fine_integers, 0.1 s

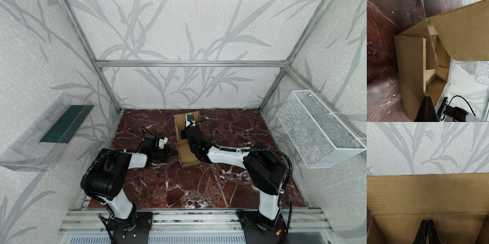R 446 37 185, 96 21 -20, 21 -98 -3, 0. L 323 97 60, 28 -84 -47, 12 -46 88, 0. Camera -49 60 798, 64 0 -77, -1 -100 0
44649,3690,18459,-23129,-2132,-18783,0,32296,9743,6021,20443,3003,2257,0

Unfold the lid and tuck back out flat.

47570,4648,15302,-23986,-2732,-17985,0,32091,9819,5637,20554,3165,1992,0
